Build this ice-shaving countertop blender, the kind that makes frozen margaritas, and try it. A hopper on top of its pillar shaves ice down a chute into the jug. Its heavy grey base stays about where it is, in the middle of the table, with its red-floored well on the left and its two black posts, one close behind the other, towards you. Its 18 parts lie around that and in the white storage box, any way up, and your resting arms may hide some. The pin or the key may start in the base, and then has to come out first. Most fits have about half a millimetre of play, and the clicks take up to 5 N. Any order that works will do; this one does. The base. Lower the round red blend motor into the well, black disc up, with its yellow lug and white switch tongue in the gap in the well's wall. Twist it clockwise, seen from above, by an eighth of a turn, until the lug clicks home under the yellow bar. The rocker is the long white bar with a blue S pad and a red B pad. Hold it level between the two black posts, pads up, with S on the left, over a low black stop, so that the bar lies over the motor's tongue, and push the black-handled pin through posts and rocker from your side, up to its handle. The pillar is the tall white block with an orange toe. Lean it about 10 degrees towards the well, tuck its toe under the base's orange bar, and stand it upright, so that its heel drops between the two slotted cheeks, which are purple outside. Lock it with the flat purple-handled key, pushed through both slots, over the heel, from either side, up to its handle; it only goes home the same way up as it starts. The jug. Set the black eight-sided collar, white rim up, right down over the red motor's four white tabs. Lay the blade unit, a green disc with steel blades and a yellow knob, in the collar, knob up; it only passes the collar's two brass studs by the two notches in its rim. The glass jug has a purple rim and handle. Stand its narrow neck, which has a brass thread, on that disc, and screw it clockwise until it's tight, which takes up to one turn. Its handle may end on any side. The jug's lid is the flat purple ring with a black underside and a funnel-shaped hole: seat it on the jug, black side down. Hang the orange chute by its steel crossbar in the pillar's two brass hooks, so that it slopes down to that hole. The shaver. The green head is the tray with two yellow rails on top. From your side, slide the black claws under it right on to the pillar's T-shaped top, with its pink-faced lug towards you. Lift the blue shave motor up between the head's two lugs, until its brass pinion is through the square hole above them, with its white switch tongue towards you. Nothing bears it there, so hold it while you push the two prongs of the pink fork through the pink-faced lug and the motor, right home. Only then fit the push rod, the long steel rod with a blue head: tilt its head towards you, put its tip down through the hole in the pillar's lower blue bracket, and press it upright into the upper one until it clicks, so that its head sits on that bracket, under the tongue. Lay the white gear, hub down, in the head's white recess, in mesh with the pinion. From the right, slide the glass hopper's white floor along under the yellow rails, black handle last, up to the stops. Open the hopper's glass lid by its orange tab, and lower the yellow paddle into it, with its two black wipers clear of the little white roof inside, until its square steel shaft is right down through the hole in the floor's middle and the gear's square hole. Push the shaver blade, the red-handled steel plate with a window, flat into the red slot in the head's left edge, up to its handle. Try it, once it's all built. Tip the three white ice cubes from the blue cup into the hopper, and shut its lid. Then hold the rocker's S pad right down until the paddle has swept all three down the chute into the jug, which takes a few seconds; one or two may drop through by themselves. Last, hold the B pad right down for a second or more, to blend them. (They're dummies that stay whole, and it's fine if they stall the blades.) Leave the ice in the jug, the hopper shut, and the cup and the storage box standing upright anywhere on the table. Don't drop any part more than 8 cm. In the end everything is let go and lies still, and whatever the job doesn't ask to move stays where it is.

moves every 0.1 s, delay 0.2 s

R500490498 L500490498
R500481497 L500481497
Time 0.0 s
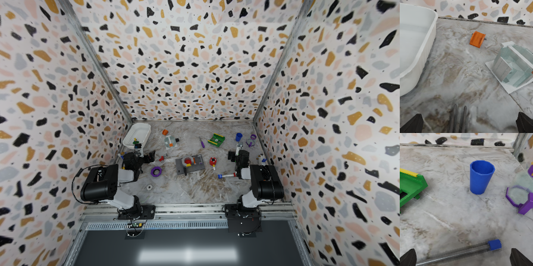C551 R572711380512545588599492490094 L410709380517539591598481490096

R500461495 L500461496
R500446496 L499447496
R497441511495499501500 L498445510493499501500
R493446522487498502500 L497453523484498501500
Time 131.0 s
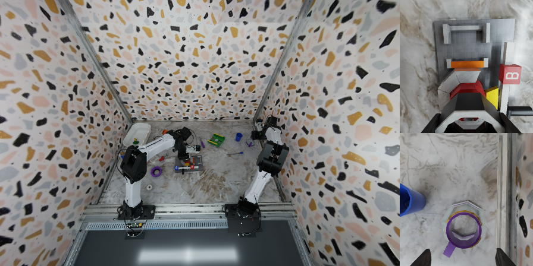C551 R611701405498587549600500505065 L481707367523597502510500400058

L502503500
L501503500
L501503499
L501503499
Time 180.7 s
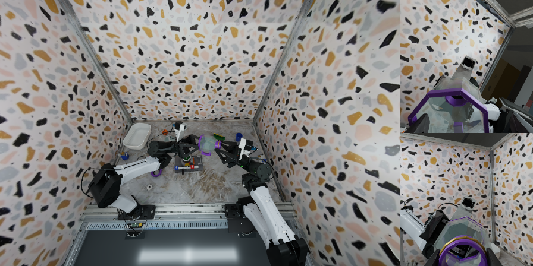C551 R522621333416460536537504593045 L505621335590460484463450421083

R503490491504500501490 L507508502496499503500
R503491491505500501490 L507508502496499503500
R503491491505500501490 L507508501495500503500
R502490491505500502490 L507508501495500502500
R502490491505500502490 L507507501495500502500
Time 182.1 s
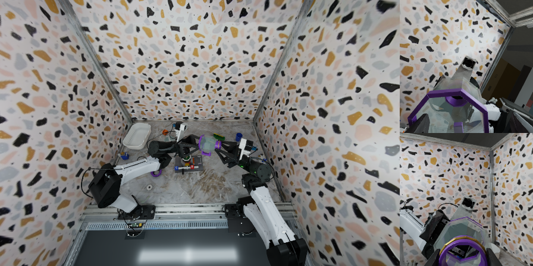C551 R522621333416460536537504593045 L505621335590460484463450421083

R502491492504500502490 L506508502495499503500
R502491492504500502490 L506508502495499502500
R502491492504500502490 L506508502495499502500
R502491493504500502490 L506508503495499503500
R502492494504500501490 L506508503495499503500
R502493495503500501490 L507509504495499503500
R501493495503500501490 L507509504495499503500
R501493495503500501490 L507509504495499503500
R501493496503500501490 L506509504495499503500
R501493496503500501490 L506509504495499503500
R501493495503500501490 L506509504495499503500
R502493495503500501490 L506509504495499503500
R501493495503500501490 L506509503495499503500
R501494496503500501490 L506508503495499503500
R501493495503500501490 L506509504495499503500
R501493495503500501490 L505509504495499503500
R501493495503500501490 L505509504495499503500
R501494496503500501490 L505509504495499503500
R501494496503500501490 L505509504495499503500
R501494496503500501490 L505509504495499503500
R501494495503500501490 L505509503495499503500
R501494495503500501490 L505509503496500503500
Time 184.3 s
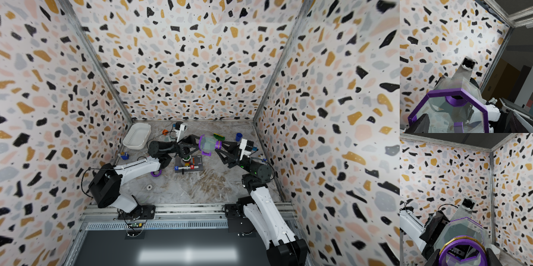C551 R522620332416459536538504593045 L505621335590459484463451421083

R501494495503500500490 L503508502497500502500
R500495496 L502507502498500502500
R500495496 L502507502
R500496497 L502506501
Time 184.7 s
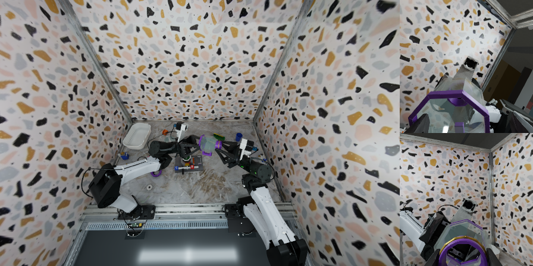C551 R522620332416459536538504592045 L506621335590460485464449422083

R500496497 L502506502
R500496497 L501506502
R500496497 L501506502
R500495496 L501506502
R500496497 L501506502
R500496497 L501506501
R500496497 L501506501
R500496497 L501506501
R500496497 L501505501
R500496497 L501505501
R500496497 L501505501
R500496497 L501504501
R500496497 L501504501
R506495495 L501504501
R513495494501500500490 L501504501
R517495492 L501504501
R515497492 L500502501
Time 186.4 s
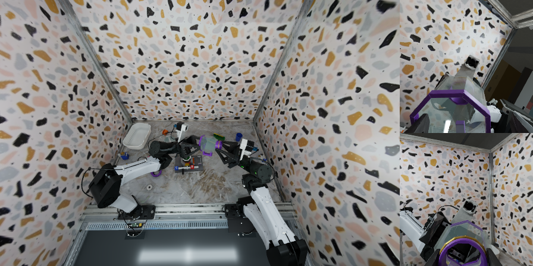C551 R523620332417458536538503592045 L506622335591460485464448422083

R510501494497497500490 L499498500
R505505502495498503490 L496489496503500496500
R503505508495499506490 L494487495504500496500
R502505512495500509490 L494487495504500496500
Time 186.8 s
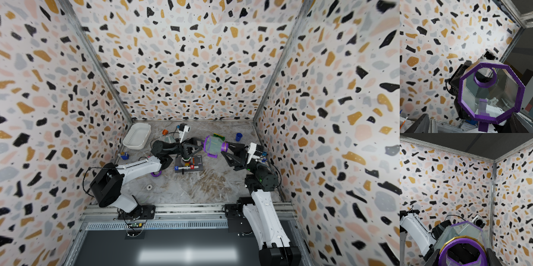C551 R527615326417454531538494592045 L508627337592464487467442425083

R503507517493502509490 L495487495504500496500
R503507523492504510490 L494487495504500496511
R502507527492505510490 L494486495504500495511
R502510529491505508490 L494486495505500495507
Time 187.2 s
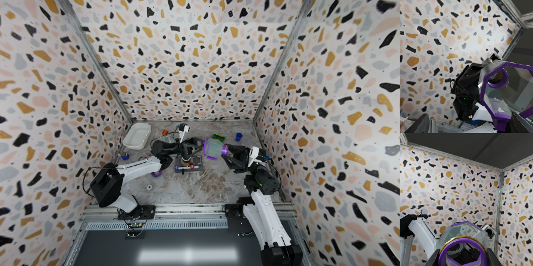C551 R526612321418449524534489593045 L508627337593464487467442425085

R504513531489506506490 L494486494505500495500
R505514531488507504490 L494486494505500495500
R504515528488506503490 L494487494505500495500
R503515527488505502490 L494486494505500495500
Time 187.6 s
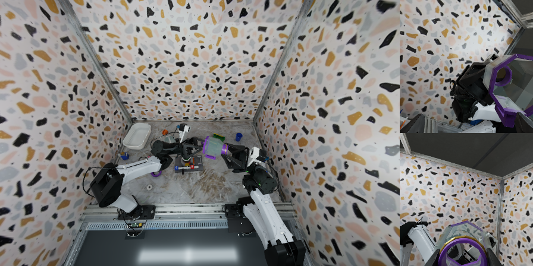C551 R526611321421443522534488593045 L508627337593464487467442425092

R502516527488505502490 L494486494505500495500
R502516527488504501490 L494486494505500495500
R502517527487504501490 L494486494505500495500
R503517527487504501490 L494486494505500495500
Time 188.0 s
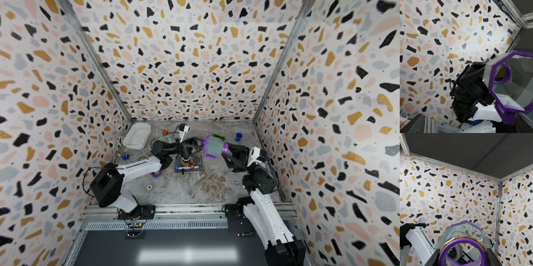C551 R526610321422442522535488593045 L508627337593464487468442425092

R503517528487504501490 L495487494504500496500
R502517528487504501490 L495489495504500497500
R502517528487504501490 L496491496503500497500
R502518528487504501490 L496491496503500498500
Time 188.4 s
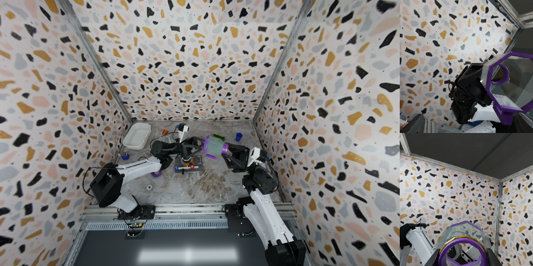C551 R526610321422442522535488593045 L508626336592463487467444424092

R502518528487504501490 L496491496502500498500
R502518529486504501490 L497492497
R502517529486504501490 L497492497
R502517529486504501490 L497492497
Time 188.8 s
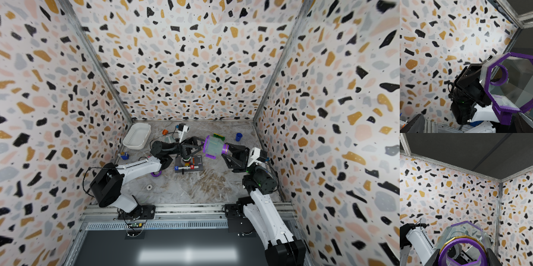C551 R526610321422442522535487593045 L508625336592463487466444424092

R502517529486504501490 L497492497
R502517529486504501490 L497492497
R502517529486504501490 L497492497
R502516526487504501490 L497492497
R501512520490503500490 L497493497
R501507512494502500490 L498495499
R501504507497502500490 L500498500
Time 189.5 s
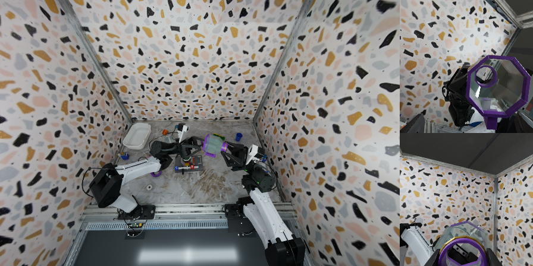C551 R526613326423443528537496593045 L507624336591462486466445424092

R501503505
R501503505
R501503504
R500503503
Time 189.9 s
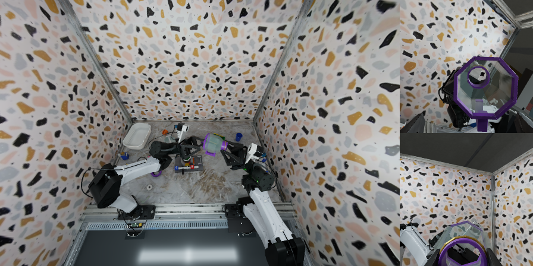C551 R526614327423443530538498593045 L507624335591462486466446423093

R500503503
R500503503 L500495497502500499500
R501503503 L500492494503500499500
R501503503 L499491492504500499500
R500503502 L499491491504500499500
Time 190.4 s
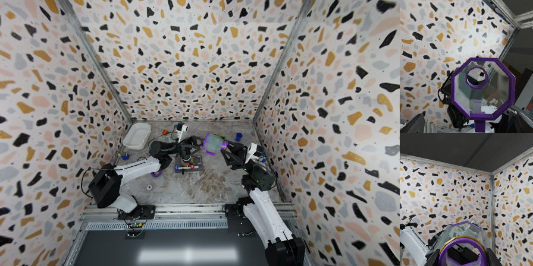C551 R526614327423443531538499592045 L507623335591461486465446423093

R500502502 L500494493
R500502502 L501498496
R500502502 L502501498
R500502502 L502502499
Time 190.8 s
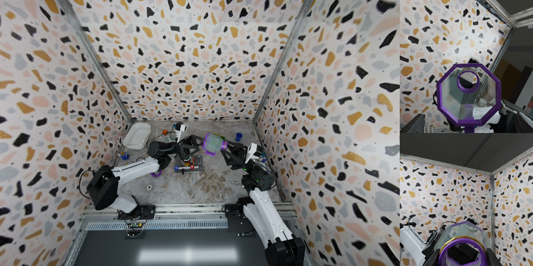C551 R526614327423443531538499592045 L506620333590460485464450421093

R500502502 L502501499
R500502502 L501501499
R500502502 L501501499
R501502502 L501501499
R501502502 L501501498
R500502501 L501501498
R500502501 L501501498
R500502501 L501501499
